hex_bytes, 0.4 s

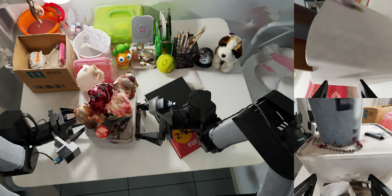R -15 646 210, -98 18 1, 3 8 100, 87. L -178 651 219, 90 13 42, 2 94 -33, 51. Camera 728, 1 91 40, 100 -1 0

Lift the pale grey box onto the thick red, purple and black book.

79381080080684F80C1317FB7DC8237F57EE83079D
